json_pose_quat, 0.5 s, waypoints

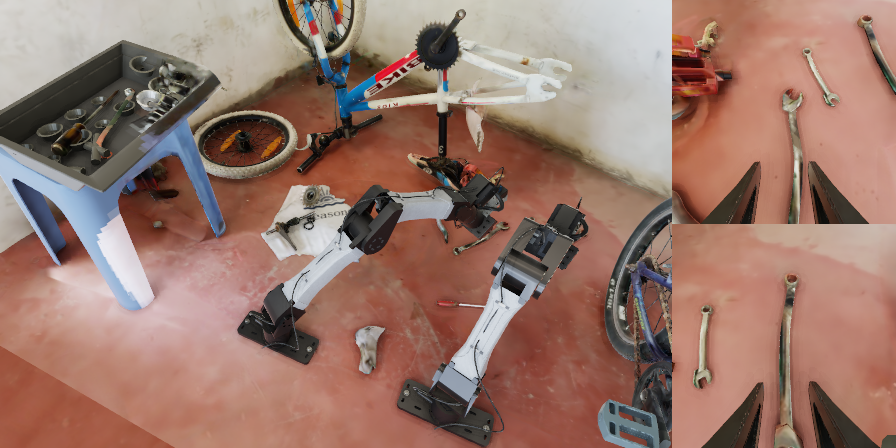R 534 -361 45, 64 -25 -73, -36 -93 0, 45. L 540 -158 55, 60 -34 -73, -51 -86 -2, 45. Camera -431 -162 983, 62 30 -72, 43 -90 -1
{"right": {"position": [0.534, -0.361, 0.045], "rotation": [0.070, 0.913, -0.170, 0.363], "gripper": 0.045}, "left": {"position": [0.540, -0.158, 0.055], "rotation": [0.087, 0.895, -0.251, 0.359], "gripper": 0.045}}

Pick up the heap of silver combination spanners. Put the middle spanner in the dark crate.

{"right": {"position": [0.534, -0.360, 0.045], "rotation": [0.065, 0.912, -0.170, 0.367]}, "left": {"position": [0.542, -0.169, 0.043], "rotation": [0.098, 0.895, -0.250, 0.356]}}
